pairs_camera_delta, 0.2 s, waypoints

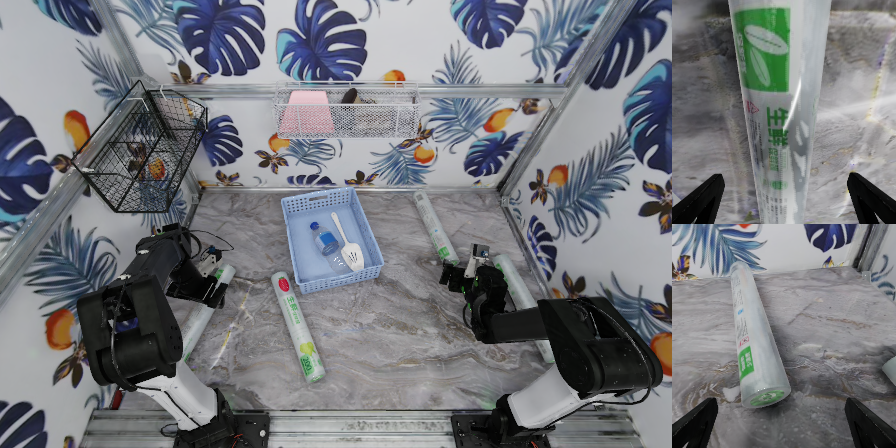R 366 120 866, 10 -45 89, 99 13 -5, 94. L -352 203 802, 1 65 76, 97 19 -18, 93. Camera 808, 0 -63 -78

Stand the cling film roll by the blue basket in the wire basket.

R: position x=+0 y=+0 z=+0 grip=+1 | L: position x=-3 y=+6 z=+15 rotation rx=+0.9 ry=+0.1 rz=+0.6 grip=+1
